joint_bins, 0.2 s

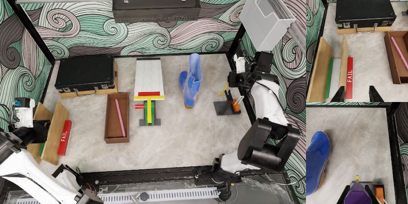R joints -22 84 69 -35 -16 -18, 384 -406 204, 68 3 -73, 3 -100 -2, 20. L joints 51 41 62 -77 36 42, 168 357 270, 74 -1 -67, -2 -100 -1, 33. Camera -124 -23 853, 52 -2 -85, -5 -100 -1

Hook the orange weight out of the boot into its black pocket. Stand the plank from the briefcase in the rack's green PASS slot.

130 126 123 130 130 129 0 128 128 128 128 128 128 88
